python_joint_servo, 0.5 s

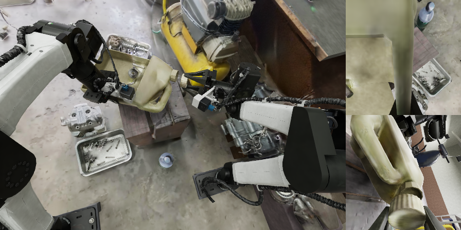R joints -16 91 31 35 -73 -91, 343 -198 471, 52 85 -13, 40 -10 91, 44. L joints -24 124 108 -78 24 102, 342 41 426, -22 -35 -91, -82 58 -2, 8. Camera 88 -22 928, 30 -20 -93, -25 -96 13
right.servo_j([-0.274, 1.591, 0.539, 0.613, -1.266, -1.587])
right.gripper.move(0.044)
left.servo_j([-0.419, 2.164, 1.886, -1.357, 0.418, 1.783])
left.gripper.move(0.008)

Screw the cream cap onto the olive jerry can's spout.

right.servo_j([-0.257, 1.592, 0.559, 0.622, -1.233, -1.563])
right.gripper.move(0.000)
left.gripper.move(0.000)
